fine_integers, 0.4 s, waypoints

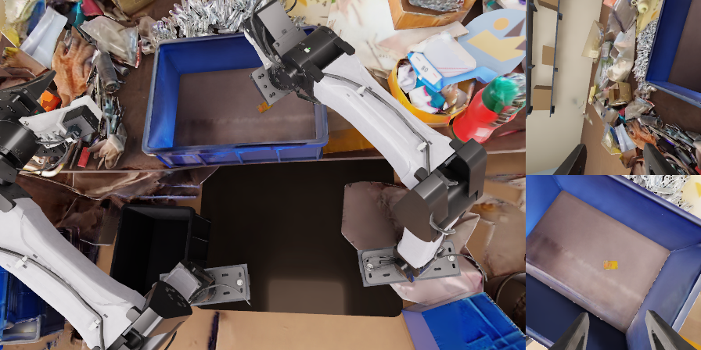R 387 3 222, 43 22 -88, 45 -89 0, 55. L 312 325 416, 86 -30 -41, -46 -14 -87, 51. Camera 10 -3 873, 27 8 -96, -11 -99 -11
38690,344,22224,-28556,-6751,-7283,5533,31162,32483,41561,-15825,16527,-13223,5134

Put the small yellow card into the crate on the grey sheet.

done
